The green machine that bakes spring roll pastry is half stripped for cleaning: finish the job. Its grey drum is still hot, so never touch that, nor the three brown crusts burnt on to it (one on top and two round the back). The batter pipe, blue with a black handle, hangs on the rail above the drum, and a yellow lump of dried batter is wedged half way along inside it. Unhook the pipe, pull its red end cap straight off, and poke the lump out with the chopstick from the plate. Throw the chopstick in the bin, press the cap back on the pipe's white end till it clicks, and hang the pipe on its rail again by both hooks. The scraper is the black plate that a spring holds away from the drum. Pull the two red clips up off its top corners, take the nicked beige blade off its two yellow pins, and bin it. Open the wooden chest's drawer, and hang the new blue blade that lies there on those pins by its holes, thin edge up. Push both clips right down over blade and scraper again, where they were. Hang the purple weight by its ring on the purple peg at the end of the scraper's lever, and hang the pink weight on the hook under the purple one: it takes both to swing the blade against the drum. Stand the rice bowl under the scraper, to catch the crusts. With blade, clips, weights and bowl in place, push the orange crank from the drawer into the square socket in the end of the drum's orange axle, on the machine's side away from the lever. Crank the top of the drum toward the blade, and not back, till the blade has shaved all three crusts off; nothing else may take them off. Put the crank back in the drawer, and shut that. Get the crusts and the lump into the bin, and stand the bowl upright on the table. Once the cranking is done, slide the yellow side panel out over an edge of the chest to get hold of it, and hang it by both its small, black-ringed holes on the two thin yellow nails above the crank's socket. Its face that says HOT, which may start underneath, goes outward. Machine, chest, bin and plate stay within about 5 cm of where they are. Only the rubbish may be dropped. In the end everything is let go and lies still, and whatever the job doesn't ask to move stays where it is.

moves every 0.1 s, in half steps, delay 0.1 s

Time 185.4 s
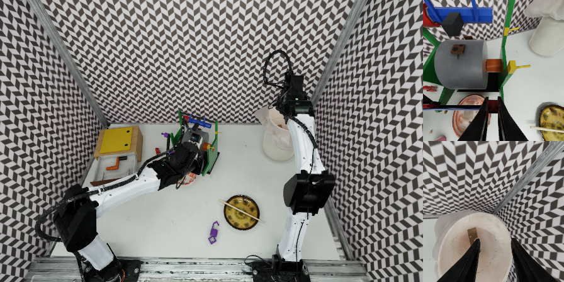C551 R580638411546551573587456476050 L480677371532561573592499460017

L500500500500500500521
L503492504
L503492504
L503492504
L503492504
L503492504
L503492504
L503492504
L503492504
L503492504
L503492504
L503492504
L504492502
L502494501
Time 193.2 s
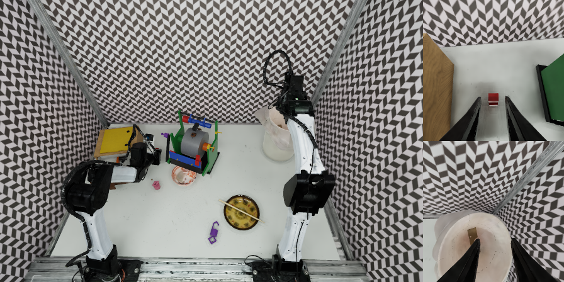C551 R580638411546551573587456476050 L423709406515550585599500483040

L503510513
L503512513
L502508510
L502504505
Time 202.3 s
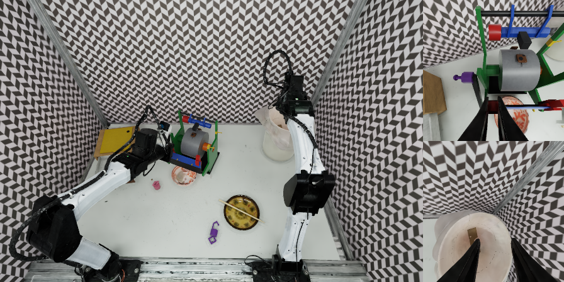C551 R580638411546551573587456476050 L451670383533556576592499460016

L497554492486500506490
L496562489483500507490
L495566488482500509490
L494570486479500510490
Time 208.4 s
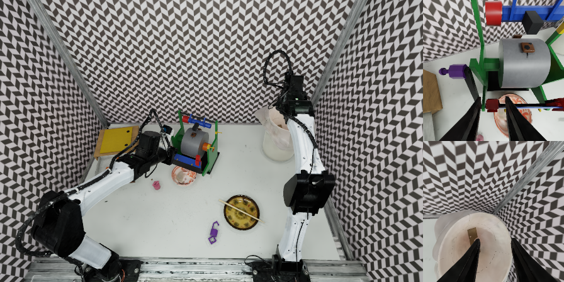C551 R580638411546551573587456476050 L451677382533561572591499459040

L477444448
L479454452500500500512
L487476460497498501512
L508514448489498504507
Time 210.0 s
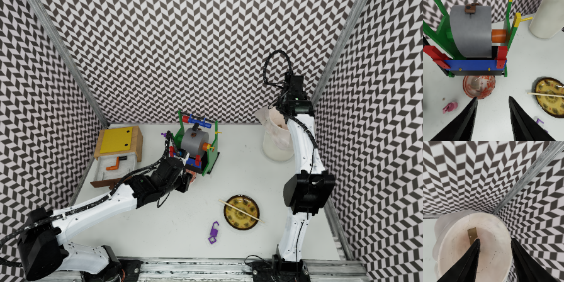C551 R580638411546551573587456476050 L468679351532568566591497459052

L502550443487482509500
L511558429485484513500
L504554444487486512500
L500554446487484513500
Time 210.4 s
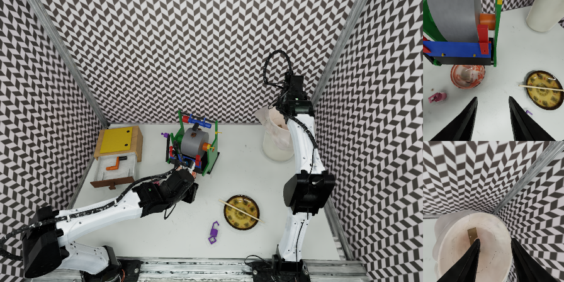C551 R580638411546551573587456476050 L474683341531571563592495461052

L503550445489484513500
L510554436487484513500
L505542449490488511500
L505534453493484510500
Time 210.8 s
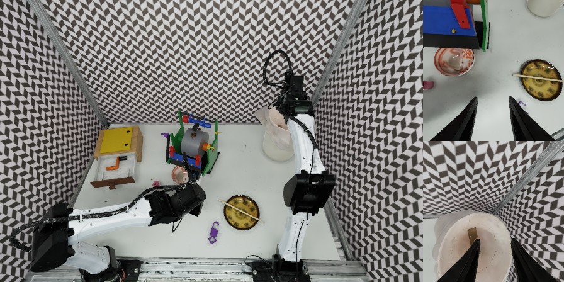C551 R580638411546551573587456476050 L479691331527576559593496462052

L508530453493484510500
L517536439492484512500
L506532452493486510500
L501534453494486513500
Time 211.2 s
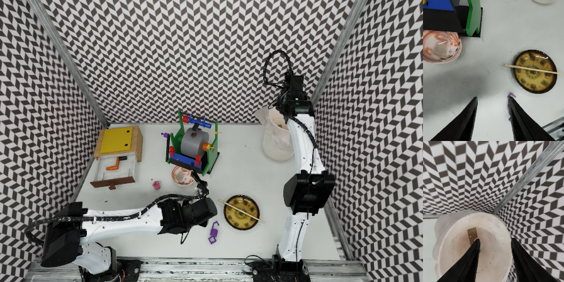C551 R580638411546551573587456476050 L485695322525579555593495465052

L504534453494484513500
L511536447494486513500
L505532453496488512500
L494528463496488512500
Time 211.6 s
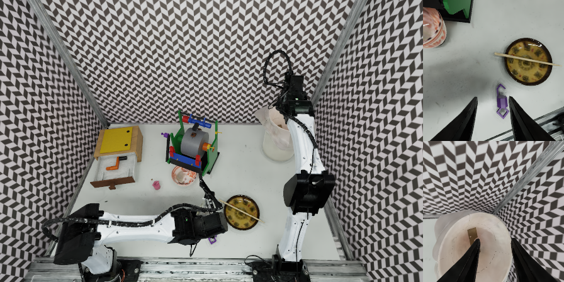C551 R580638411546551573587456476050 L491700314524582552594494467052

L489524472498486513500
L493522474498488513500
L492522476500490513500
L486520479500492513500
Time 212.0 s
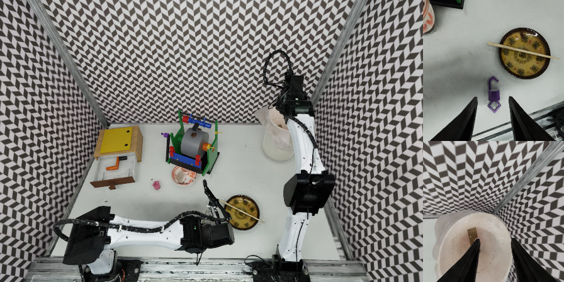C551 R580638411546551573587456476050 L494703308522584550595493470052

L483516485500492513500
L482514487500494513500
L481514488500494513500
L482516487502494514500
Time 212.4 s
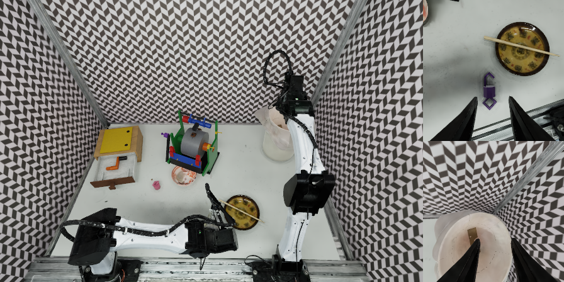C551 R580638411546551573587456476050 L496704305521585549596493472052

L480518486502494514500
L479516489502496514500
L475514496502496514500
L473510500502496514500
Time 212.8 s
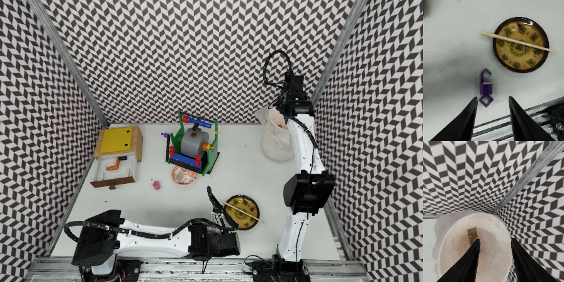C551 R580638411546551573587456476050 L497705303520585548596493472052

L474510503502496514500
L474510503502496514500
L472510502502496514500
L475510501503498513500
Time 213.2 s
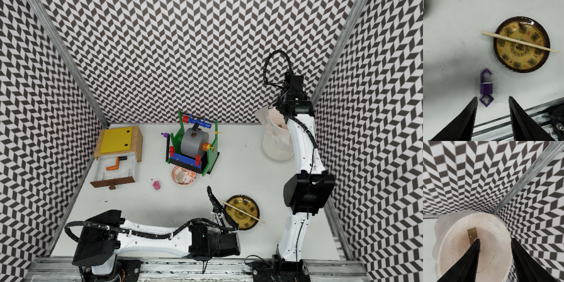C551 R580638411546551573587456476050 L496705303519586548596494473052

L481506502503498508500
L487502503504498504500
L492502503
L495502502
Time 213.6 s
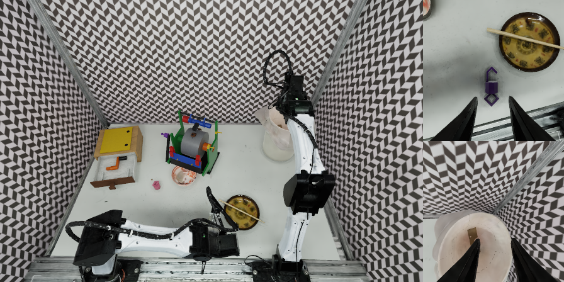C551 R580638411546551573587456476050 L494706303515586549597498474052

hold
hold
hold
L498504499
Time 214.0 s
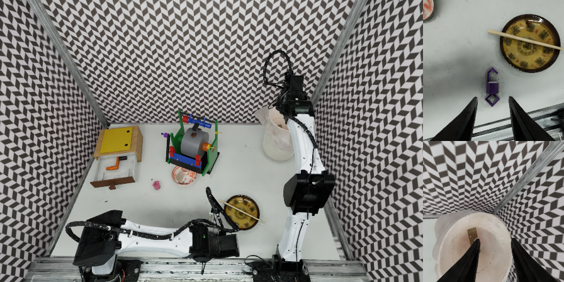C551 R580638411546551573587456476050 L494706304515585550597498474052

L498504499
hold
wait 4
L503516504
L504534509498502499500
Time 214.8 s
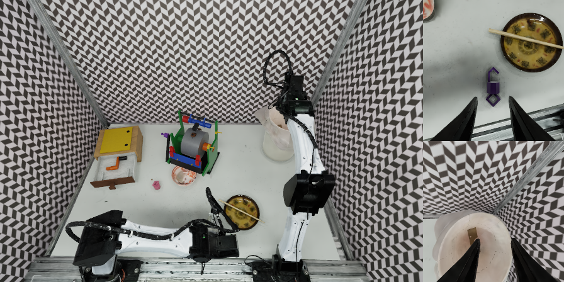C551 R580638411546551573587456476050 L493706303514585550597499474052

L504544513
L506542514
L511530514
L512516513
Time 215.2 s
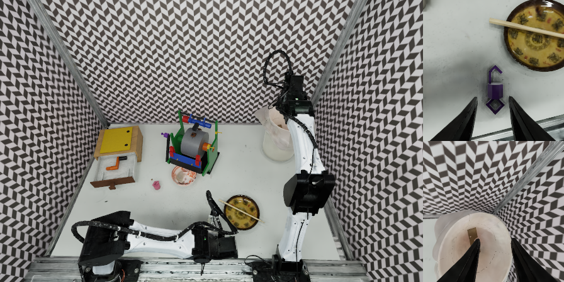C551 R580638411546551573587456476050 L493714304513586550596501474052

L513512511
L511514510
L506518510
L504520509
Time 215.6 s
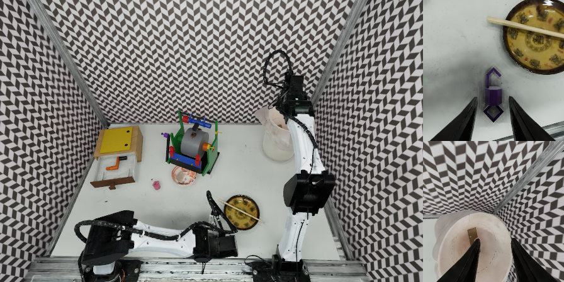C551 R580638411546551573587456476050 L494716305515585550596499474052

L504518509
L507514508
L505510507
L504506506
